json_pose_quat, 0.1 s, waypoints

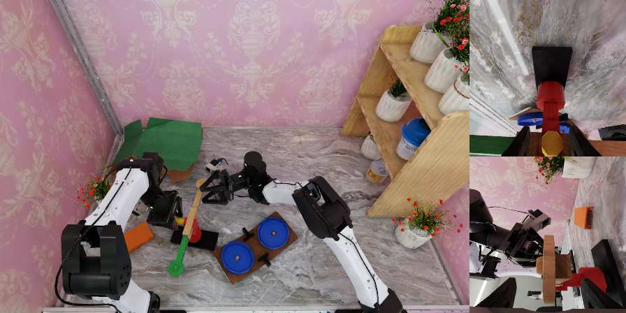R 343 167 121, -42 91 0, -1 0 -100, 68. L 253 245 116, -9 -33 -94, 98 -17 -4, 41. Camera -117 69 891, 62 0 -78, 0 -100 0
{"right": {"position": [0.343, 0.167, 0.121], "rotation": [0.691, -0.690, -0.148, 0.155], "gripper": 0.068}, "left": {"position": [0.253, 0.245, 0.116], "rotation": [0.099, 0.751, 0.636, -0.146], "gripper": 0.041}}

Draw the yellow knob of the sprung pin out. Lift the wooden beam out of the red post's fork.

{"right": {"position": [0.340, 0.179, 0.116], "rotation": [0.690, -0.694, -0.138, 0.151], "gripper": 0.069}, "left": {"position": [0.254, 0.241, 0.117], "rotation": [0.108, 0.755, 0.633, -0.134], "gripper": 0.042}}
